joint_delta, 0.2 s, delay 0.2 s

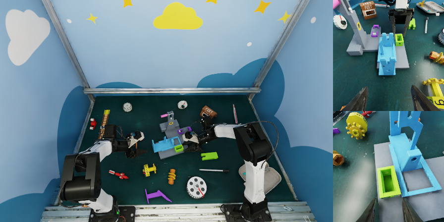R joints 22 122 68 -24 -55 -72, 329 -52 26, -14 82 -56, 99 13 -6, 41. L joints 4 91 43 -17 56 65, 306 183 98, 27 -82 -50, -96 -29 -2, 65. Camera -112 78 906, 63 -3 -78, -2 -100 2

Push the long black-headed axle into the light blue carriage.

R495517542431478427501 L500500500500500500501
